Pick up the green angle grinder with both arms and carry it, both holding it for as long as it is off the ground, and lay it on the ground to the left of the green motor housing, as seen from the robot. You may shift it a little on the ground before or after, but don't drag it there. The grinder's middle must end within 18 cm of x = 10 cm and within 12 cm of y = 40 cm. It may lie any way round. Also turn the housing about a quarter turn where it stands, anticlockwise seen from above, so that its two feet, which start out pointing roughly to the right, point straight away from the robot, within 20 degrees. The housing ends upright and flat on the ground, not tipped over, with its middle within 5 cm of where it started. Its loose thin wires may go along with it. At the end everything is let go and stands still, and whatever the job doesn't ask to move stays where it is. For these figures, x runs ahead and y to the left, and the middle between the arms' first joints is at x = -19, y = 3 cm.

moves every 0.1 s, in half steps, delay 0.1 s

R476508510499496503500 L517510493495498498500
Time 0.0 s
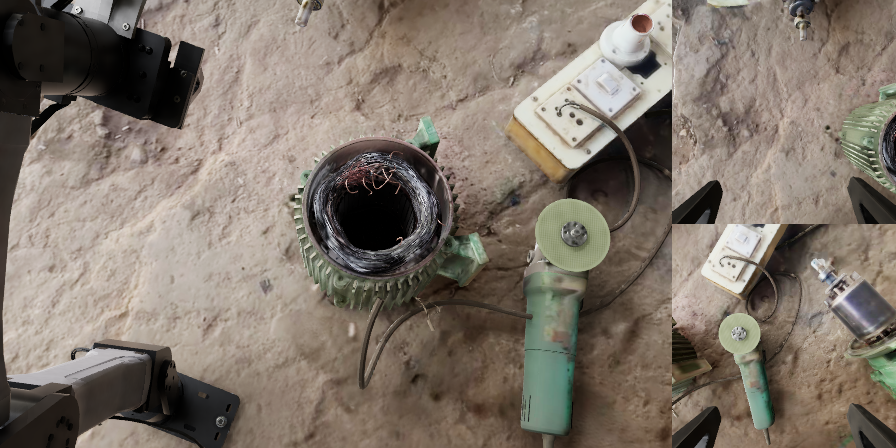C572 R588634284517589543593500463092 L458630331515588546594503465092

R450514521498492505500 L530518485488498498500
R417526536495486509494 L552532475481494497494
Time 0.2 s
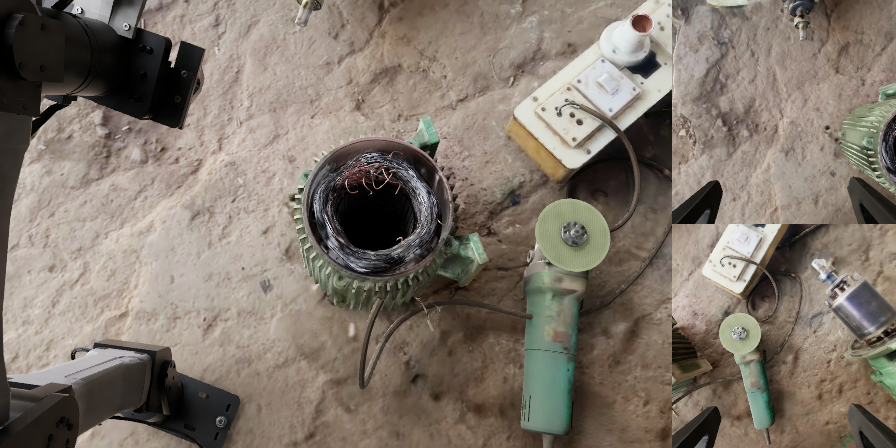C572 R586634284516589543594500465092 L459630331515588545593502465092

R401532543494486511494 L562542467474492496494
R385538552493488514492 L571558458465486495492
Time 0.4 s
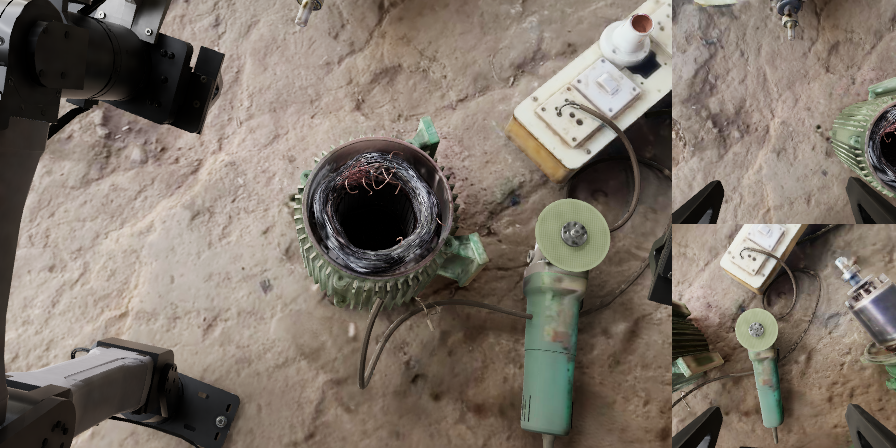C572 R578636288511590542596502472088 L464631329517589543593500463088

R375542558493488514495 L575564452460482498495
R367552566492490517493 L580570448458480499493
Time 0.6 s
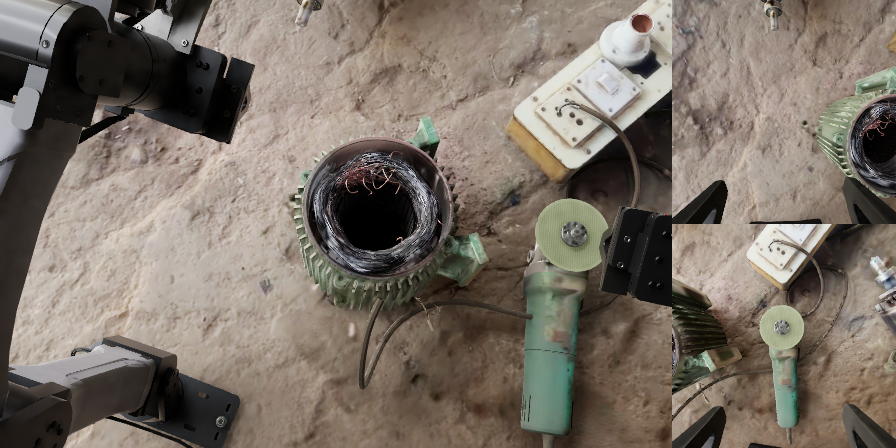C572 R568639292504591541598504480084 L471635327519591536593495463083

R366556569492492517495 L579572446458478499495
R374558567493494514495 L573574447461478500494
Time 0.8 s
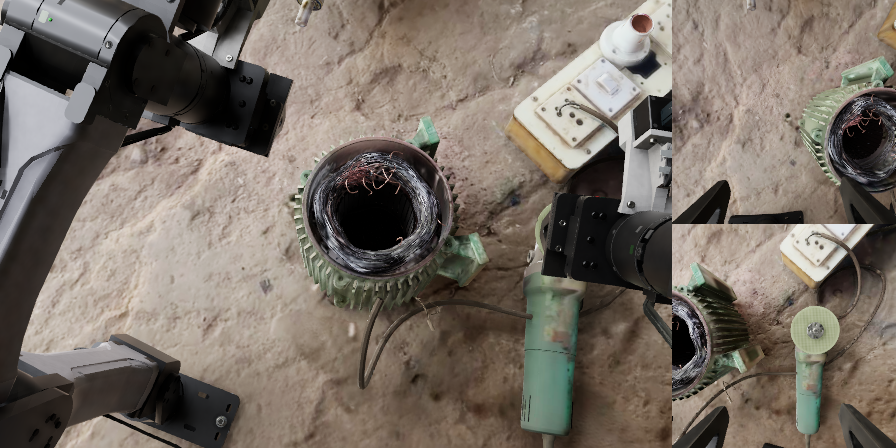C572 R555643297498592538599508488079 L479640323520594528593491465079

R381558567495496513500 L570574450462478499500
R401560558496500511500 L562570458471480499500
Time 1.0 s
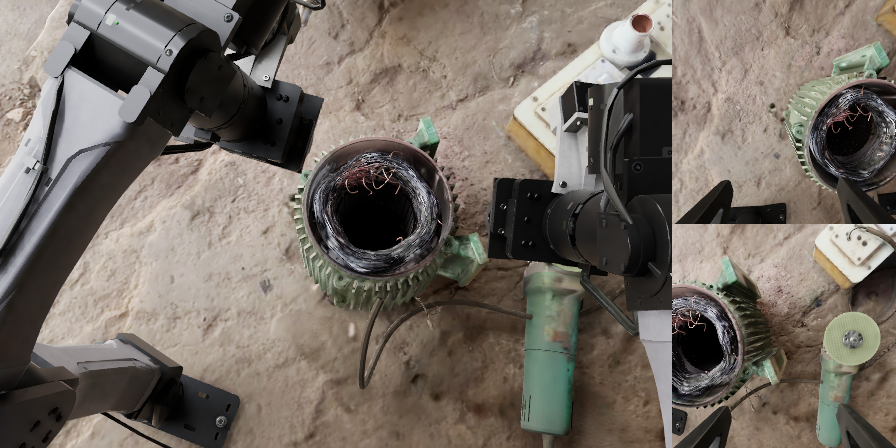C572 R544647302492593536599511493076 L486645319519596519594488468075

R416560552498504510500 L558564468480482498500
R435550541499506507500 L550552479485486496500
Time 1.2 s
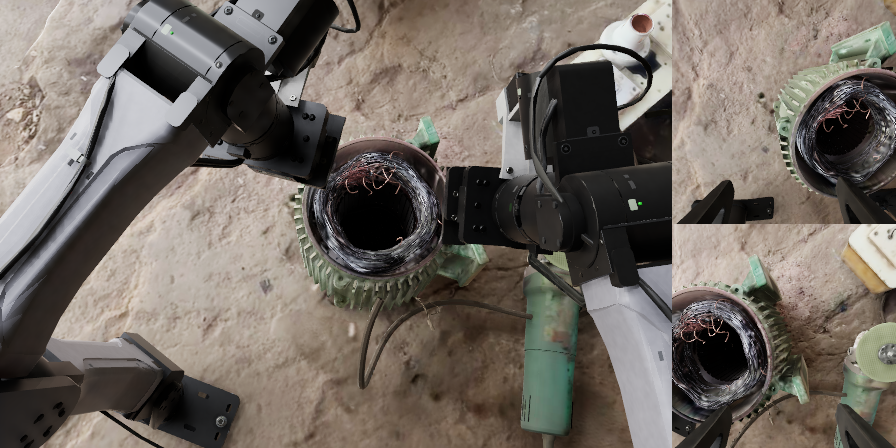C572 R535652306489594533599513496076 L490651316517598513595488472075

R448542536501506506500 L543544484489488494500
R469526524502506504500 L529528492491492495500
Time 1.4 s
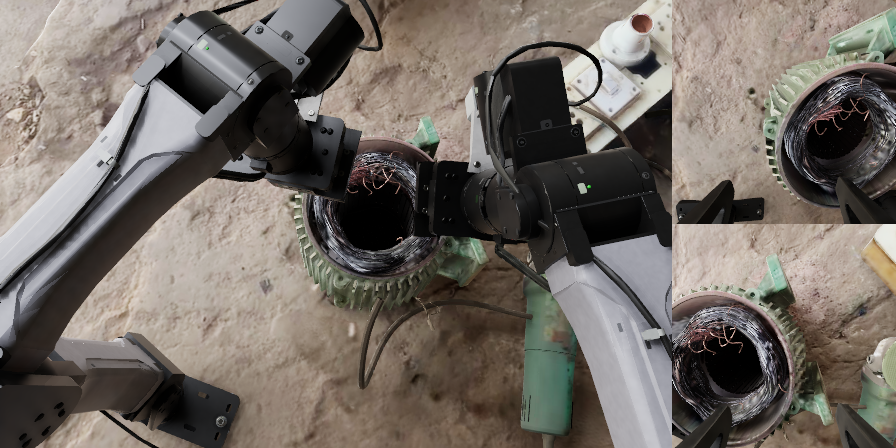C572 R530656308487594533599515497076 L493655314516598511596487475075

R487516514501506502500 L521518493494494496500
R496508506500506500500 L513508494495496498500
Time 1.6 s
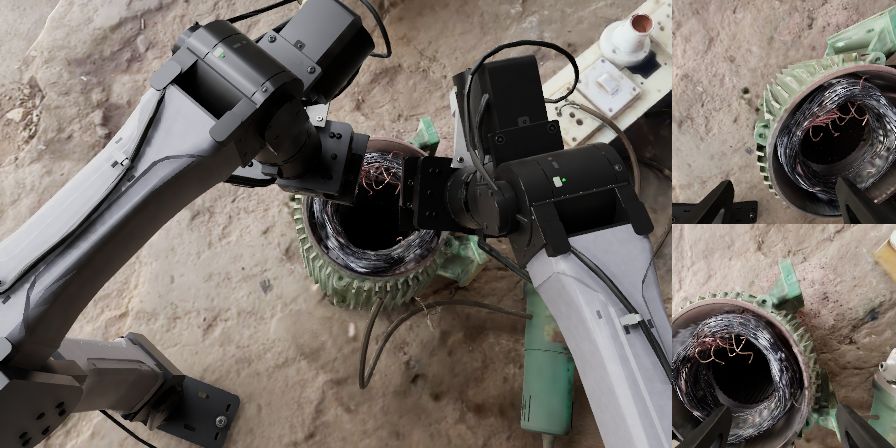C572 R527658310486593533599516497076 L495657314517598510596486477075

R499508503500506500500 L509508492495498498500
R501510502 L507508491493500499500
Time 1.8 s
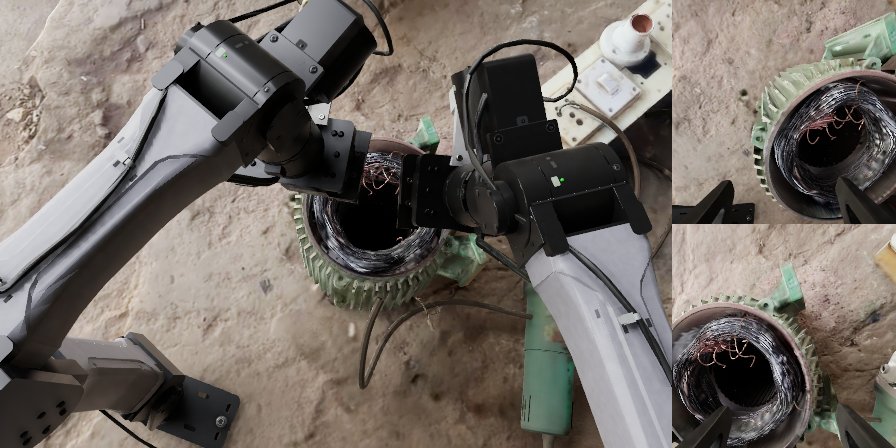C572 R527658311486593534599516497076 L496657314518598511596485478075

R500510500 L507508491494500501500
R500506500 L505508491
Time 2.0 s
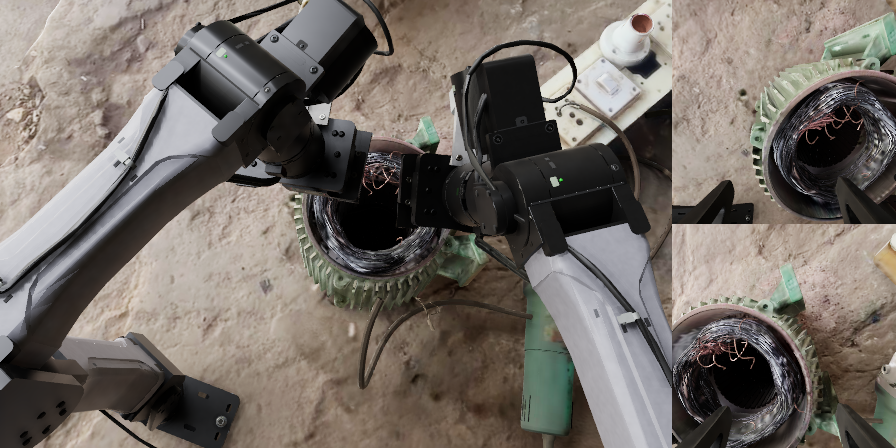C572 R527658311486593534599516496076 L496657314518598511596485478075

L503508492
L500504496
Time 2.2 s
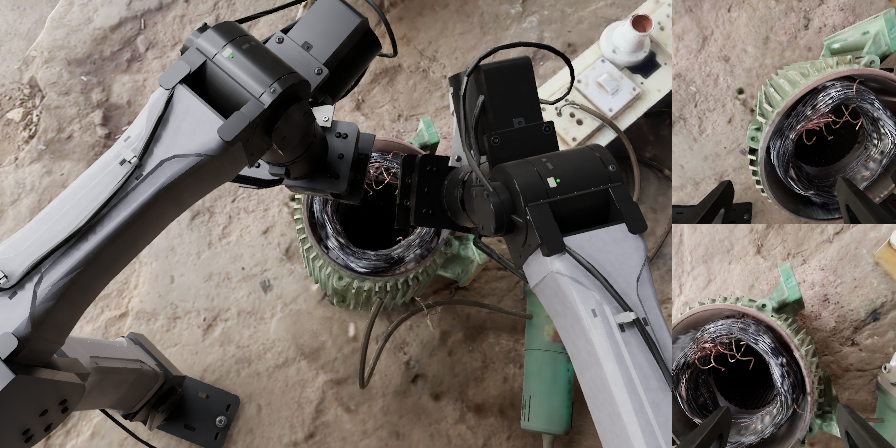C572 R527659311487593534599516495076 L497657314518598509596484478075

L498502496
hold
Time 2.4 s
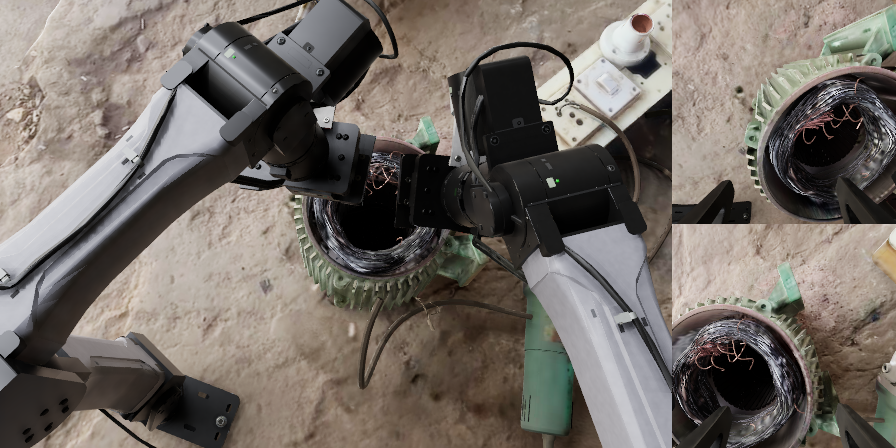C572 R527659311487593534599516494076 L497658314518598509596484479075

hold
R499520498497498499500 L497518497500498500500
R501538497497496499500 L497536493
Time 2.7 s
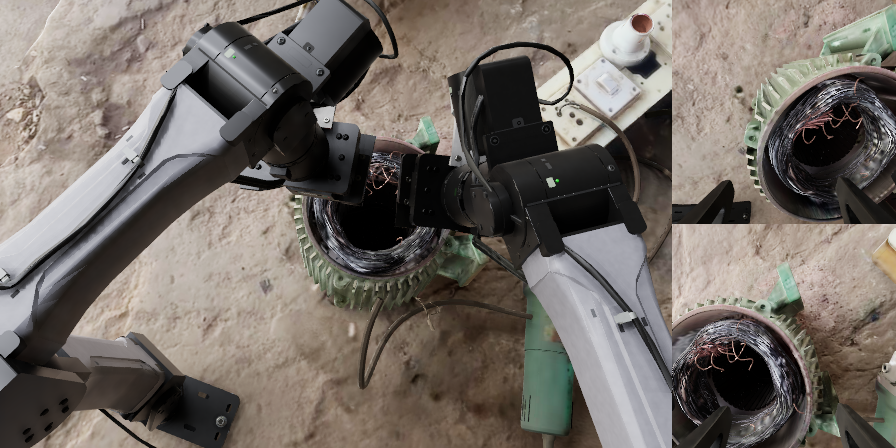C572 R527659311487593534599516494076 L497658313518598508596484479075

R501554497 L498550494
R499554503 L503542503507498495500
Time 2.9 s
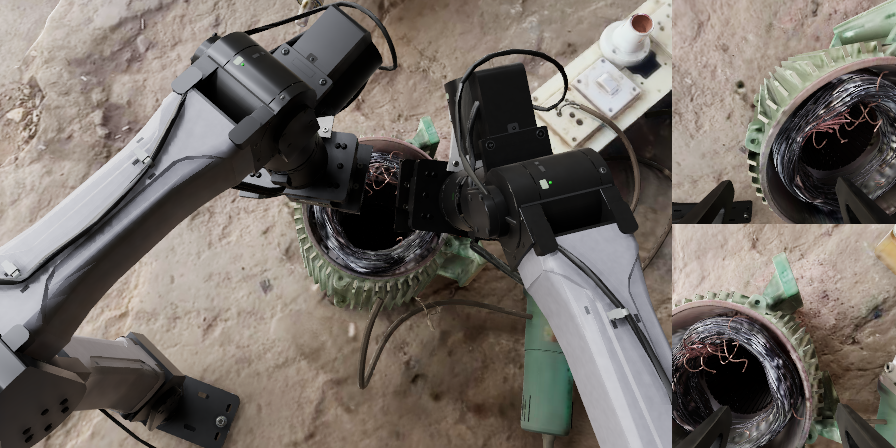C572 R527663310488594532599515494076 L495663312515599505597486480075

R499540507505496502500 L508528509509498492500
R498530512510496502500 L510518513513498490500
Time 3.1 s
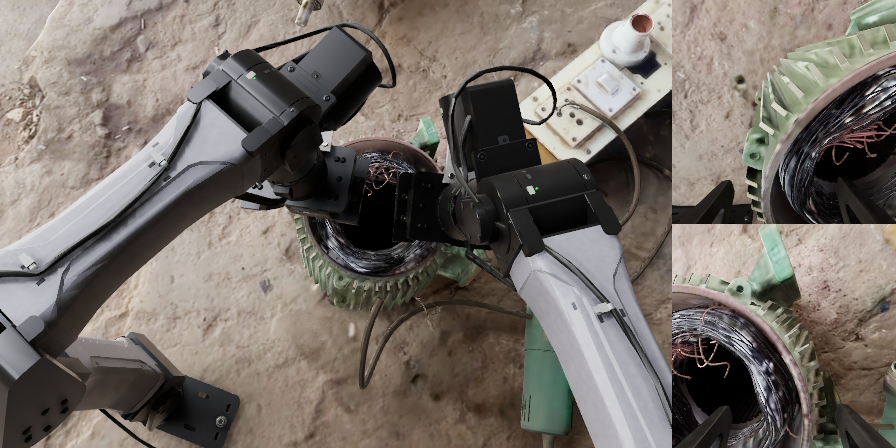C572 R527669309488595530599515493076 L495669311513599503597488480075

R498512512510496502500 L510500513512498488500
R498500505505496502500 L509488511513500490500
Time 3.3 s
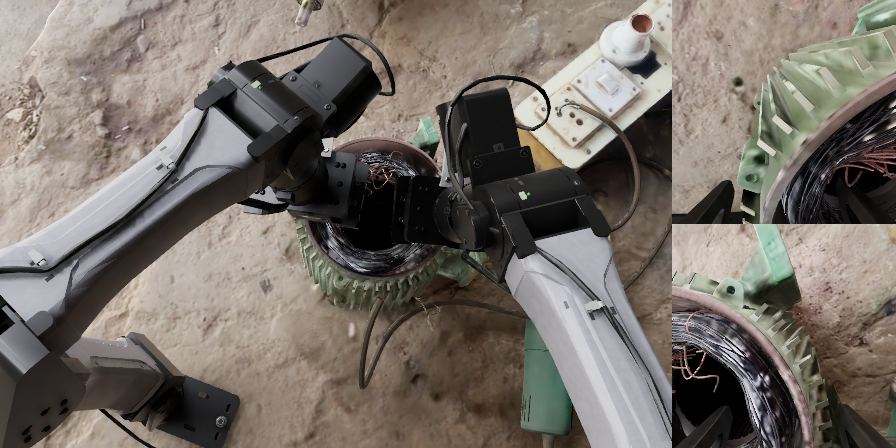C572 R527672310488594532599515494076 L495672311513599503597487481075

R501494497503496501460 L509480511511500491460
R500494496501496502460 L506478508509500492460
